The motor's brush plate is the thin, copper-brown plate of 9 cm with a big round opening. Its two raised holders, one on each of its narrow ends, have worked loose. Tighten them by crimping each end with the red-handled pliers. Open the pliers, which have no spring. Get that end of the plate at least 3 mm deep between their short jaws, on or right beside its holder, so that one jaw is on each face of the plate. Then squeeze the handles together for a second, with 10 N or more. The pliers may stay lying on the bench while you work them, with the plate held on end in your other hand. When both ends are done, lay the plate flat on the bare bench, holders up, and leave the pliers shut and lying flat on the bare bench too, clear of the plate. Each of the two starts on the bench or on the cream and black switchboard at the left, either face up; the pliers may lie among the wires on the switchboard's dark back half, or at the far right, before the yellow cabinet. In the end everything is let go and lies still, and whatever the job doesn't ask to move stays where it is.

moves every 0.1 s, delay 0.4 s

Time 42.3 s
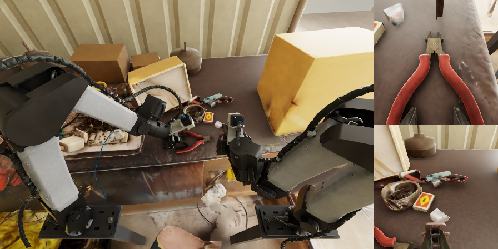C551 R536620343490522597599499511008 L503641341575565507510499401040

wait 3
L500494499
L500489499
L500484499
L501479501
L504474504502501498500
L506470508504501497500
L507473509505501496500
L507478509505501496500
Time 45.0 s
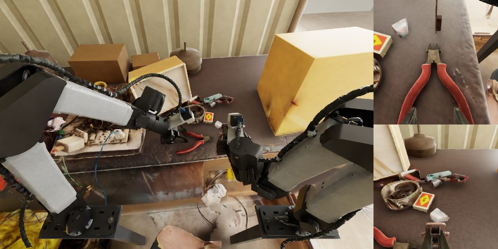C551 R536620343490522597599498511008 L503633341575566507510499401040

L511494501
L511496500
L508503500498498500500
L505509500498497501500
L504513501498496501500
L504516501498496501500
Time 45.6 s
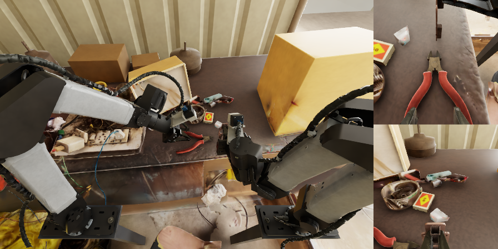C551 R536620343490522597599498511008 L505630341576564507509500400040

L504520500497496501500
L503523499497496501500
L500522498497497502500
L498520497497497503540
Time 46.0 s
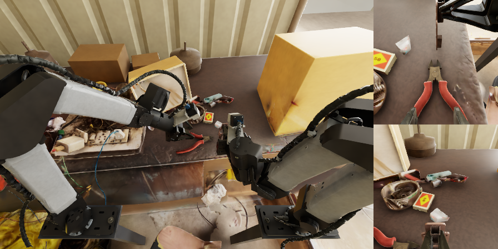C551 R536620343490522597599498511008 L508629342578562508510501400040

L496516498497497503540
L496516497497498504534
L495517496497498504514
L495517496497498504508
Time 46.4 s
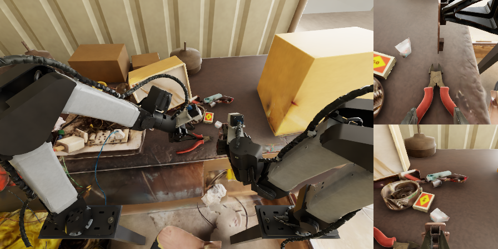C551 R536620343490522597599498511008 L510630342579560509511501401049

L495516496497498504500
L497511498498499503500
L499504500
hold
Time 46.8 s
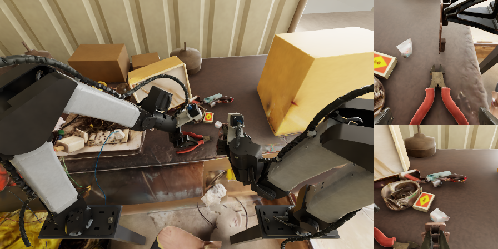C551 R536620343490522597599498511008 L510631343579560510512501401092

hold
hold
hold
R496502501 L500504499
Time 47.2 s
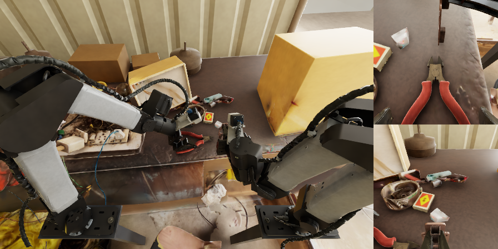C551 R536620343490522597599498511008 L509634342577563510513499401092

R493505502500499499493 L500509499
R490507503 L500513499
R489505502501498500493 L500514499
R492502501 L500512499
R496502499 L501509500
R498502498 L501506501
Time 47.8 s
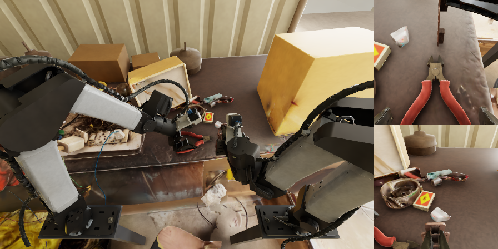C551 R535622344490523597599497511008 L509636342577563509513499401092

R498502497 L502503501
R498502497
R497502497
R497502498
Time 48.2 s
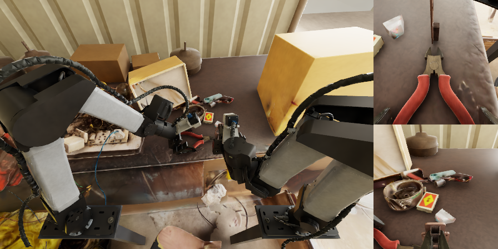C551 R533622345489522597599498511008 L509640341576564509513498401092

R496502499
R495502499
R495502499
R496501499
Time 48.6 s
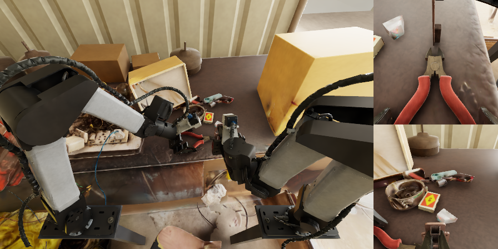C551 R532622344488521597599498512008 L509640342577563509513499401092

R499502499
R501502500
hold
hold
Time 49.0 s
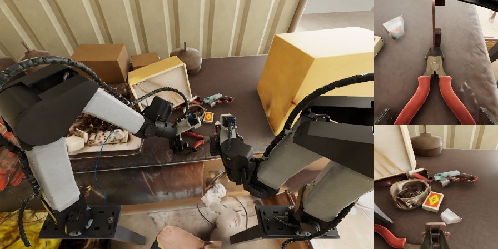C551 R530622344487521597599498514008 L509641342577563510513499401092

hold
hold
R501502500
hold
hold
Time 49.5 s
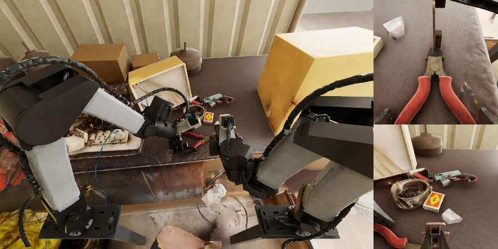C551 R530622344487521597599497514008 L509641342577563510513499401092

hold
hold
hold
hold
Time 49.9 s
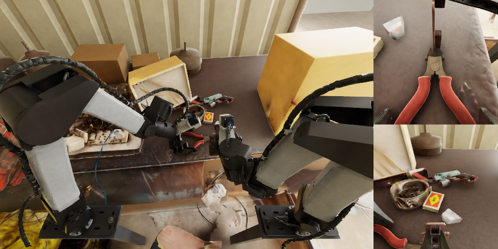C551 R530622344488521597599497513008 L509641342577563510513499401092

R501502500499500500504 L499500500500500500494
R501502500 L500500500500500500494
R501502500 L500500500500500500488
R501502500 L500500500500500500488
L500500499499500500488
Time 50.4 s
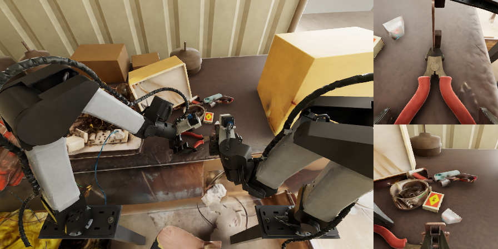C551 R530622344488521597599498513008 L509641342577563510513499401092

L500500499499500500488
R500501500500499500500 L500500499499500500488
R499500500 L500500499499500500488
L500500499499500500488
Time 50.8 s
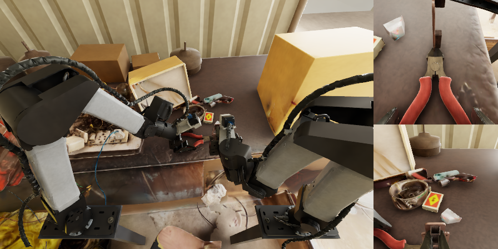C551 R530622344489521597599498512009 L509640342577563510513499401076

L500500499499500500494
L500500499500500500494
L500500499500500500494
L500500499500500500504
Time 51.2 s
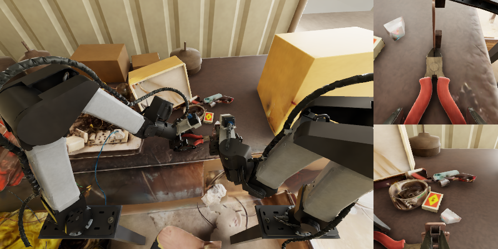C551 R530622344489521597599498512009 L509640342577563510513499401067

hold
hold
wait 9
R499500499500500501490 L500500500500500500514
L500500500500500500510
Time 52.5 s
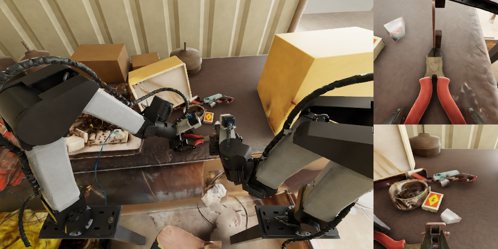C551 R530622344489521597599498512008 L509640342577563510513499401067

R504495500 L500499500500500500522
R509490501 L500498503500500499515
R513486501 L500498503501499499509
R516482502 L500499503
R518478504502503501493 L500495503
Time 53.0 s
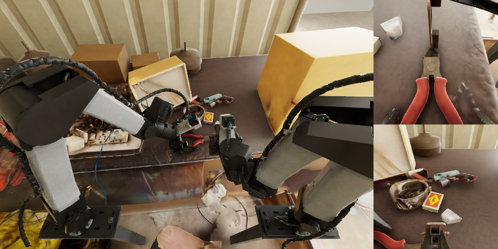C551 R530623344488521597599498512008 L510641341577563509513499401081

R519476505503504501493 L500492503
R519476505502505501493 L500489503
R519477505501505501493 L500486502
R519479505498507502493 L501483503
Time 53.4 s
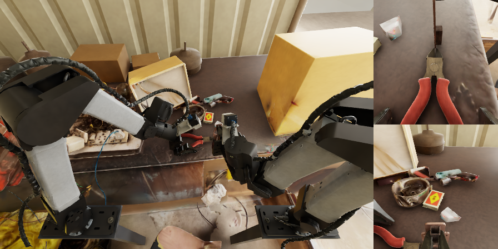C551 R531622343484524596599498517008 L510641341577563509513499401092

R519481506496509502493 L502480504
R516482507492511504493 L503478505
R515482508489513505493 L503477506503500499500
R515483509485516507493 L504476507503500498500
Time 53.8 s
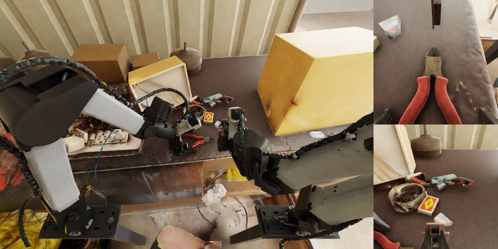C551 R536616344484525596599499517008 L509640340577563508513497401092

R517485508482518507493 L505475508503500498500
R518488508480519507493 L505476507504500498500
R520490508479519507493 L505475507504500498500
R522494508479519508493 L504475507504500498500
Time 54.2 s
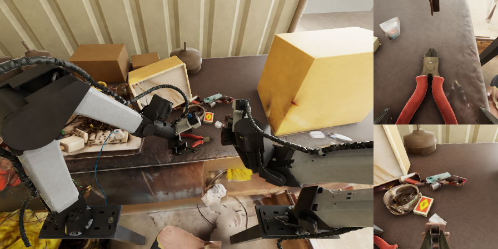C551 R538612346489534593599503511008 L509638339576564508513496401092

R522498508478519507493 L503476508504500498500
R523503504478518507493 L498480507504500498500
R522504503479518508493 L494484506504500499500
R522505500480518509493 L490487506504499499500
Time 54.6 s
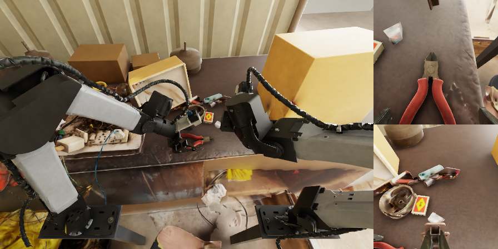C551 R540608350498552585599511496008 L509635339576565507513496401092

R520505500481517509493 L487490505503499500500
R518504500482516509493 L485493503503500500500
R517504500482516509493 L484495502503501501500
R517504500482516509493 L489495502503501500484
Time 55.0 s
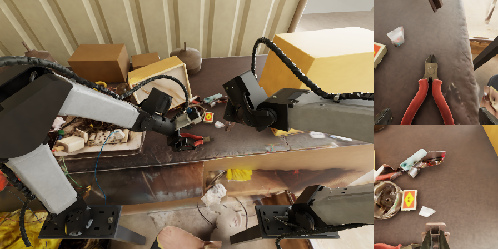C551 R545611353505573568596514478008 L508632340576565507513496401092

R516504500482515509493 L493495501503501499484
R516505500482514508493 L498495501504502499472
R515505500481514508493 L499495502504502498481
R514506501481513508493 L500494504505502498471
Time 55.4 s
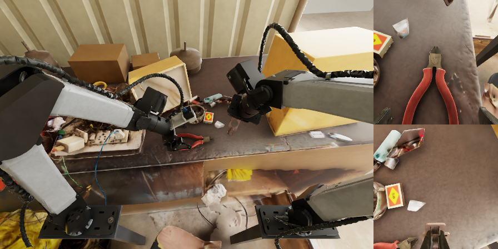C551 R549616353506588548591515460008 L504632340574566509516495401089

R513507501481512508493 L500496504504502498480
R512508500481512508493 L501497505504501498470
R511508500480511508493 L501498505504501497480
R510509500480510508493 L501498505504501498490
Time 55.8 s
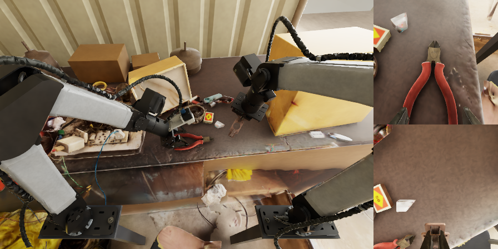C551 R553620353502597526583513445008 L502634339574567508515495401054

R510509500479510508493 L501498505504501498500
R508511499484507505493 L501496506504501498500
R506511498490504502493 L501497505504501498500
R505509498495502500493 L501497505503501498500
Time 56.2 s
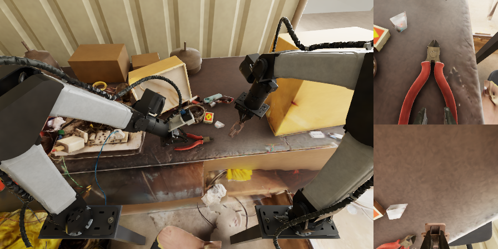C551 R556626354492600504574509434008 L502634339574567508515495401020

R506506500497501498493 L501497505503501498500
R508506502498501497493 L501497505503501498500
R509507503499501497493 L501498503
R509506504500501497493
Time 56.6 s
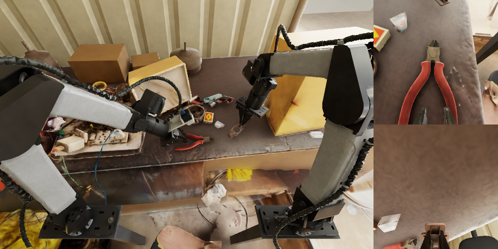C551 R556632355483598488569503428008 L502634339574567509515496401020

R509505505500501496493
R509506504500500496493
R510504504500500496493
R510501504501500496493
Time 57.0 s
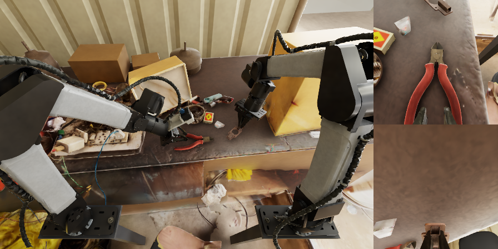C551 R556635354481597484568501427008 L502633340575565510515499401020

R510498504502500496493
R509498504502500495493
R509498503501500495493
R509498502501500495493
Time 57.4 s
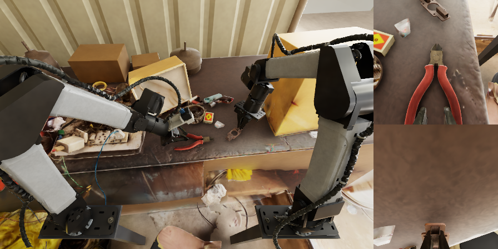C551 R556637354480597483568501426008 L503633340575565510514499401020

R508497502501500496493
R507497502501500496493
R506497502
R503497501
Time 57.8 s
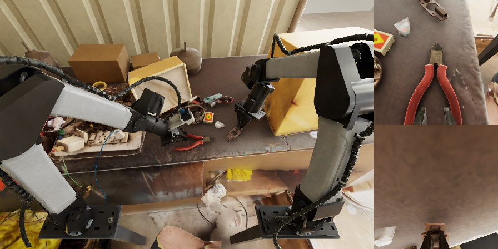C551 R556637355480597483567501426008 L503633340575565510514499401020

R501498500
R500498499
hold
hold
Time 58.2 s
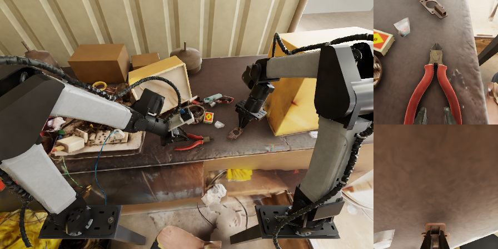C551 R558637355483597484567500426008 L503633340575565510514499401020

hold
hold
hold
hold
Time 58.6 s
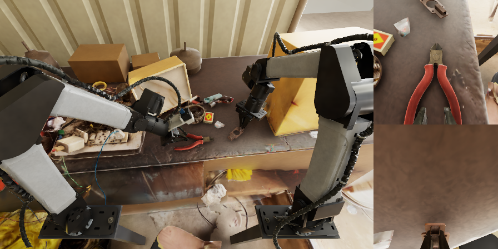C551 R558637355484597484567499426008 L503633340575565510514499401020

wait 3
R499503501 L499504501500503501500
R499508500 L498508502500506501500
R499512501 L499509502500505501500
R499516500 L502505503501504500500
R500515499 L505500503502503498500
R500513498 L505499504503503498500
R500511498499500500523 L505500505503502498500
R500511498498500500523 L505500505504502498500
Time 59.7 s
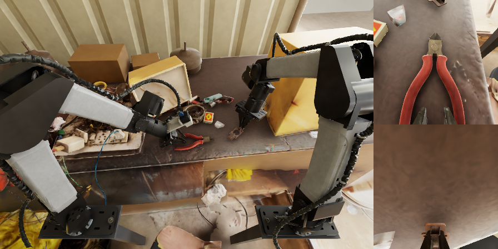C551 R558638356484598485567500426008 L501638340574567506512496401020

R500505497498500500518 L505500505504502497500
R500499497 L505501505503502497500
R500493497 L504500503503501498500
R500487497 L503499503503501498500
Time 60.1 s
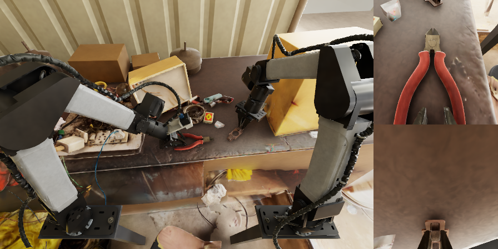C551 R558639356484598486567501426021 L501640339574567505511496401020

R497484497501497499500 L503498502
R494483496504495497500 L502498502
R491484492507491494500 L502498501
R488487488510487491500 L502498501
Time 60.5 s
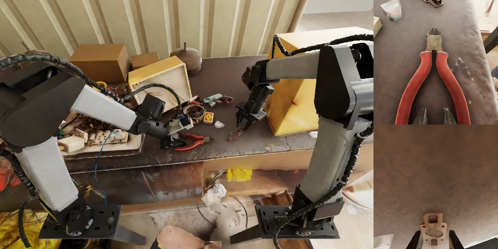C551 R558638355484598485567499426030 L501641340575566505510497401020

R486492484511485489506 L502499501501501500531
R488495487512485488506 L501499500501501500531
R494497496511470492500 L501499500500501500518
R499499503509455495500
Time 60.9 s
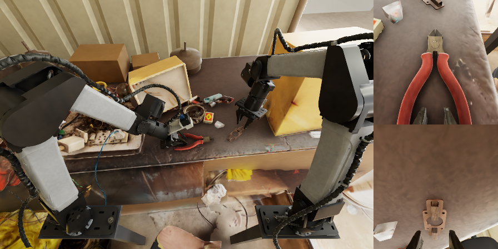C551 R556634354487598488571501429030 L502641341575566506510498401020

R503501506506442498500
R503501505504435498500
R503501503503431499500 L500500500500500500488
R502501502502429499500 L500500500500500500488
